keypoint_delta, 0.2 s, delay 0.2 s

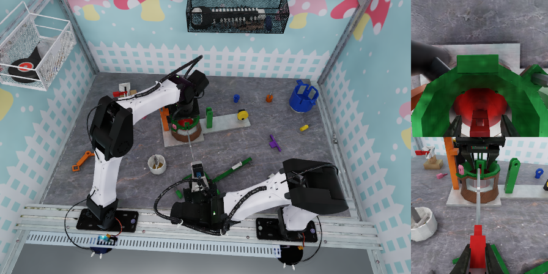R -24 724 338, -20 27 94, 98 -1 21, 14. L -75 743 598, -7 94 34, 98 0 19, 38. Camera 845, 1 83 56, 100 -1 0

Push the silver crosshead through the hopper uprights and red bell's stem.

R500500500513500503486500497 L500501500496499499505500500
